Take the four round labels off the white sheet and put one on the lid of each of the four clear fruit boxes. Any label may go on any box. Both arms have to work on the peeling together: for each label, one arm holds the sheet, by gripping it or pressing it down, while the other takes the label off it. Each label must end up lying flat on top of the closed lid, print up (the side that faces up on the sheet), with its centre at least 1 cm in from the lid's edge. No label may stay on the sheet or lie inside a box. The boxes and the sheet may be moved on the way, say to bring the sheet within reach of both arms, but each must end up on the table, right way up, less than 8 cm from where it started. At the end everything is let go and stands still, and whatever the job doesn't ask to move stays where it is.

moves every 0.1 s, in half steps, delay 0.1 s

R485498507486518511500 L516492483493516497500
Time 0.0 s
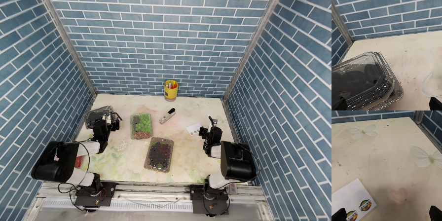C550 R581702377520545587598498478092 L412688384486530595598517509093

R470498512471536525500 L529486468487530494500
R461492517460554534500 L551472445479552492494
R468494508453566538500 L566470431473568491494
R480516487443576540500 L582484416462580493488
R483540468433578539500 L595490410458588493489
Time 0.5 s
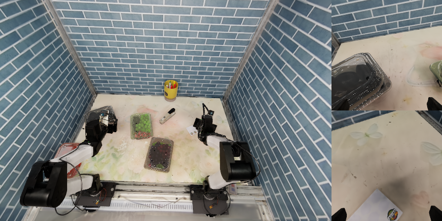C550 R571695387527561574590513458092 L417681375511538592598512483084

R480554456427576541500 L607492399459592495488
R477550451427576538500 L611494386460594496491
R473546453429574537500 L616500372464596503488
R465544456432572538500 L615498363471596506490
R472556451442554529500 L615498356479596511488
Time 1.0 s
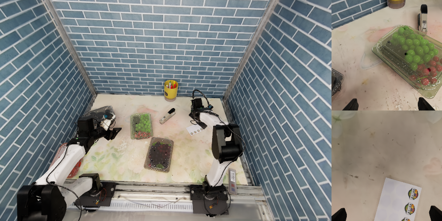C550 R564700392528589537560513421092 L434678359552556565576504435063

R481562446455538519500 L616494350481596512490
R490556445468522508500 L606492359486588511488
R495542461476514503500 L593488369489580512492
R494524475487508501500 L570488393489564509492
R497516480488504500500 L554486412493552507500
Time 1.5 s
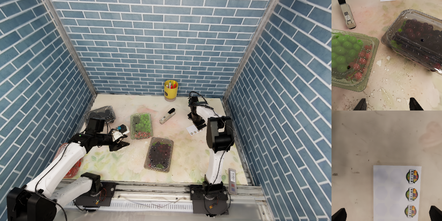C550 R562708388524595519547506412092 L454679335571566524531501405046

R497510480490502499500 L536488437493538504500
R498510482490502499500 L530488450494530501500
R498510482489502497500 L519486467497520499500
R498510482489502497500 L512484481498512497500
R499508484490500499500 L507484489500506496500
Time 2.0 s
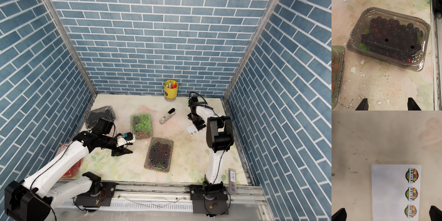C550 R562709388524595517546504411092 L459679327571570510515498401044

R500504488493500497500 L506482491500506496500
R500498493 L507482493500506496500
L507482493500506496500
L507484493501506494500
R504498502 L505490492
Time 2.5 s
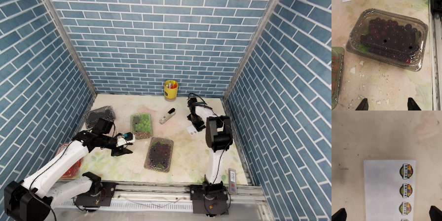C550 R561710386525596514546501411092 L459677327572569509514499401044

R504498502 L503496493
R504498502 L502496496
R504498502
R504500502
hold
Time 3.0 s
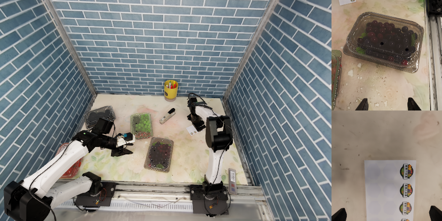C550 R561709386525596514546501411092 L460677326573568507512498401044

hold
hold
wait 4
R495514503499502503500
R492530505500504504500
R492536503499504506500
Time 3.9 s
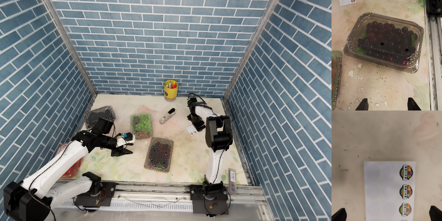C550 R562711386526596514546500411092 L460677326573568508512498401044

R493534500499502506500
R494530494499502506500
R494532490499502506500
R494538483497502507500
R494542483495500508500
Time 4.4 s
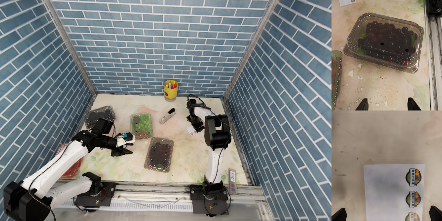C550 R561715387525596514545501411092 L460677326573568508512498401044

R494540483496500509500
R493536485498500508500
R493532485498500508500
R492532484495500508500
R494532483495500508500
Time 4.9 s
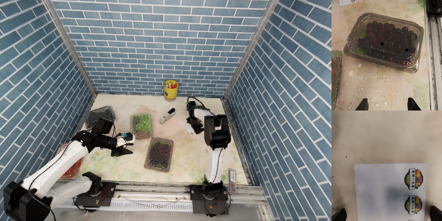C550 R561718386525596514545501411092 L460677326573568508512498401044

R492534484495500508500
R491534482495500508500
R491534482495500508500
R491534482495500508494
R493534481495500508494
R492534484496500509488
R490532487496500509488
R488526491497500511488
R487520494497500511488
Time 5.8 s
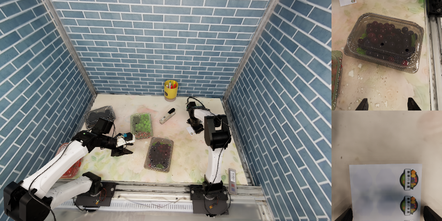C550 R562718385526596513545500411076 L460677326573568508512498401044

R487508501498500508491
R485494507500500507493
R485478514501500506494
R487462517500500504494
R491468508499500503504
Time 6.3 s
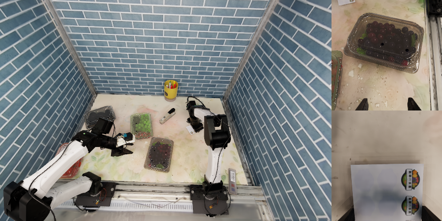C550 R561716388526595515545502411072 L460677326573568508512498401044

R492484495
R494502483492500503500
R494504483492500503500
R494504487
R494502490
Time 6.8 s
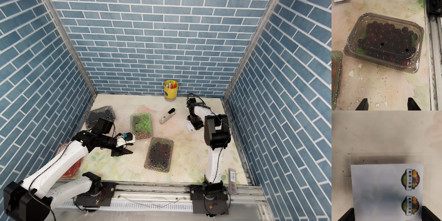C550 R561713389526595515545502410072 L460677326573568508512498401044

R493502493
R492502495
R493502497
R496502498
hold
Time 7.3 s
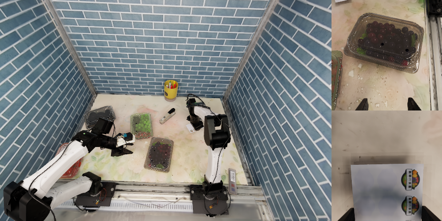C550 R561713388525596513545501410072 L460677326573568508512498401044

hold
hold
hold
R500472500500494500508
R500442500501488502500
R501394502501478502500
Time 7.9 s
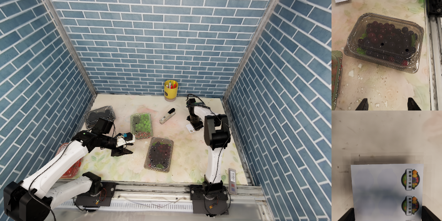C550 R560713387524596512545500411072 L460677326573568508512498401044

R501348506504468502500
R486324492505452504500
R471322469504436502500
R447376434499422498500
R425426417496410498500
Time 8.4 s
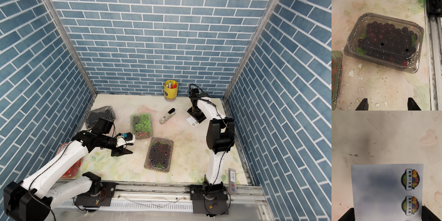C550 R556687387518596521567503426072 L460677326573568508512498401044

R412468411495404496500
R412486416498404497500
R419488430504404500500
R418482440508404502500
R418476447512404504500
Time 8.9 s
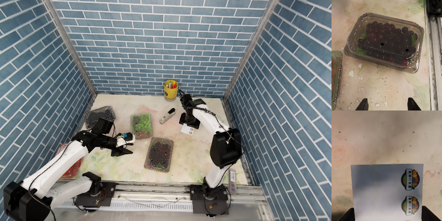C550 R540686369509597520596497470072 L460677326573568508512498401044

R415478449513404506500
R415482447513404506500
R417482446511404507500
R416482444511404507500
R415482442511404507500
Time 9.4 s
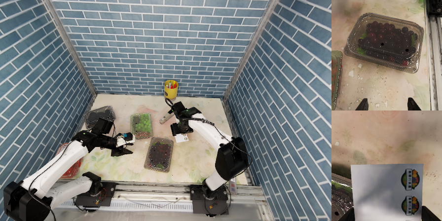C550 R524685356495597522596499528072 L460677326573568508512498401044

R412484437510404508500
R409484434510404508500
R406486429508404509500
R404488425508406509500
R412498430506418510500
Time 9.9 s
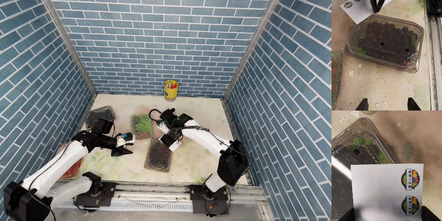C550 R505686340482597515559499581072 L460677326573568508512498401044

R421510441505432511500
R444524462504456510500
R460536478503474508500
R473534491503488508500
R476526496503492508500
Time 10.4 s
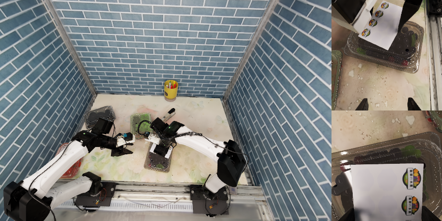C550 R496690331477597509535499594072 L460677326573568508512498401044

R479520501501494506500
R482520502502496503500
R487522501500496500500
R490524499
R494520501499496498500
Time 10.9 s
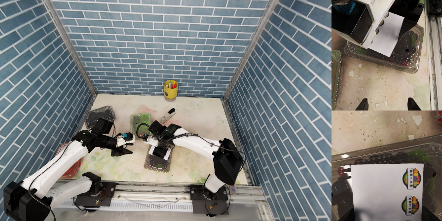C550 R495694331477597509533499594072 L460677326573568508512498401044

R496524500
R497522499500498496514
R500520500
R499516498501498497515
R501514494499498498507
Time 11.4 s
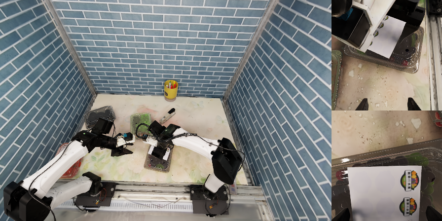C550 R494694332477597510533498594086 L460677326573568508512498401044

R500504496498498501500
R500496496500498504500
R500484496501498509500
R498472497503498512500
R512456497505498520495 L515504521514502500495
R526438500508498528495 L533508541528504499495
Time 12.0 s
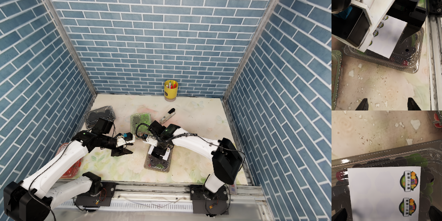C550 R494694332476596510533498594090 L460677326573568508512499401043

R538440505517498546495 L559514572550506497495
R543448509526496561495 L573526596565506495495
R540470508531494565495 L597538576567516494495
R525474513534490566495 L615534553566526492495
R501478521531488554495 L612530499546536495495
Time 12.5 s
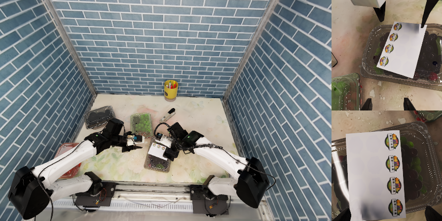C550 R508690331452585521539499592081 L476683335575563518498530405033

R488482522524486539495 L600530459527538498495
R481482519520486528495 L564544458509526504495
R483484515517488520495 L534564474497516511495
R487482510514490515495 L508570495492504514495
R489480509513492513495 L497566499491500515495
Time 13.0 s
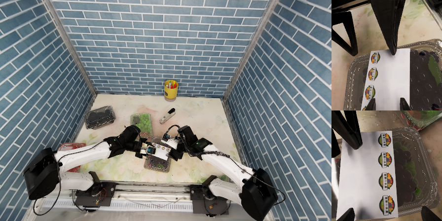C550 R509692332442578524537499593073 L490689328577563508479537409026

R488478507512494511495 L494550501493498511495
R488480507512494511495 L491544501495498510495
R490480506509494511495 L489544497493498511495
R492482505509496511495 L486544497493498511495
R492482505508496509495 L483542496493498511495
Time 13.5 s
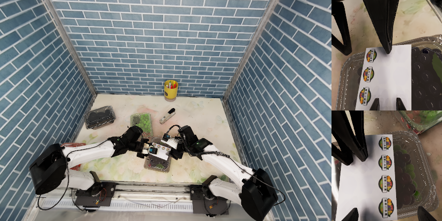C550 R508691333440576524535498594065 L491692329577564507479535409017

R492486503507496507495 L483542496493498511495
R497492502505498504495 L483542496494496513495
R498498501501500502495 L482542494494498513495
R502502499500500500495 L482540494494498513500
R502502499499500498495 L482538494493498511500
